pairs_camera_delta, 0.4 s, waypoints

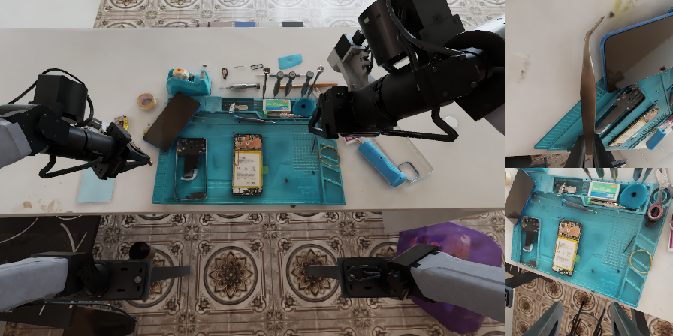R 128 -74 435, -33 9 94, 94 -7 34, 48. L -250 -21 572, 43 16 89, 59 -80 -15, 9. Camera 585, 1 -36 -93

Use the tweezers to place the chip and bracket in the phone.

R: position x=-46 y=+10 z=+17 rotation rx=-2.7 ry=-4.8 rz=+0.1 grip=-10 | L: position x=+67 y=-11 z=-24 rotation rx=+11.3 ry=+12.2 rz=+3.4 grip=-6
